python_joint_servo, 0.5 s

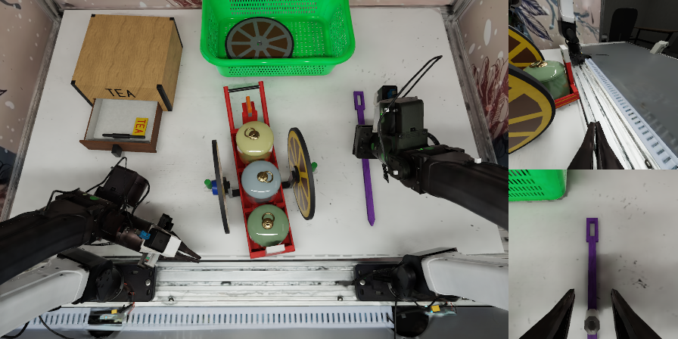R joints 12 80 29 0 9 11, 321 -266 43, 61 -2 -79, -3 -100 0, 46. L joints -20 69 12 -34 72 91, 45 118 81, -35 -88 -31, -93 36 2, 0. Camera -1 0 700, 34 0 -94, 0 -100 0
right.servo_j([0.209, 1.404, 0.499, -0.004, 0.156, 0.192])
right.gripper.move(0.046)
left.servo_j([-0.352, 1.205, 0.208, -0.602, 1.259, 1.591])
left.gripper.move(0.000)

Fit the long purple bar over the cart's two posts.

right.servo_j([0.195, 1.541, 0.492, 0.168, 0.152, 0.177])
right.gripper.move(0.045)
